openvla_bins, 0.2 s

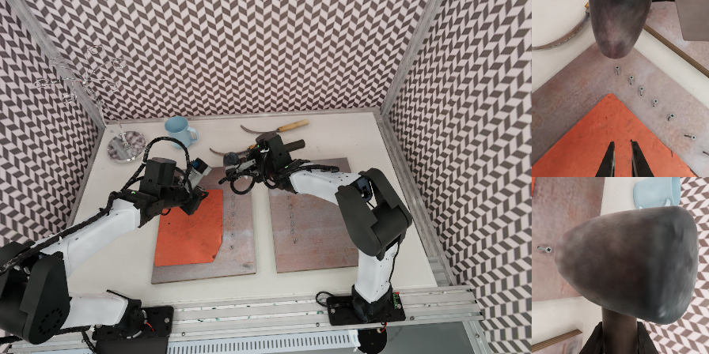R -54 -55 891, -52 -20 83, -21 -91 -35, 24. L -187 47 836, 47 -4 88, 75 54 -37, 14. Camera 847, -1 -54 -84

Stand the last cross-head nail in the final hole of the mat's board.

142 120 124 114 142 144 0 128 128 128 128 128 128 34
